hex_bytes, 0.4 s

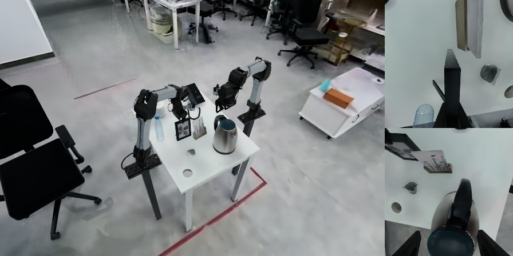R 183 842 948, -28 96 8, 79 18 58, 70. L -61 968 970, 19 98 -8, 52 -17 -84, 13. Camera 1116, 0 73 69, 100 -1 0

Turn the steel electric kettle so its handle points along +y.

8687BF8DA6807AA97E4358037FA7F57FB80C7F9FFF
